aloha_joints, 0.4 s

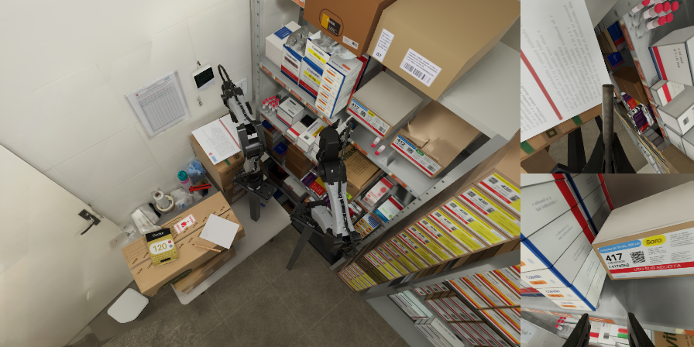R joints 43 45 70 -39 38 30, 237 -82 446, 98 8 -19, 1 -93 -36, 36. L joints 52 83 70 -68 20 2, 216 349 187, 37 -9 -93, 69 -64 33, 7. Camera -493 -194 1407, 37 24 -90, 55 -84 0
[0.909, 1.450, 1.223, -1.181, 0.351, 0.031, 0.08, 0.758, 0.783, 1.222, -0.680, 0.664, 0.528, 0.39]

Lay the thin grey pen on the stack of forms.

[0.952, 1.551, 1.118, -0.934, 0.210, 0.115, 0.00, 0.538, 0.837, 1.324, -0.912, 0.496, 0.413, 0.39]
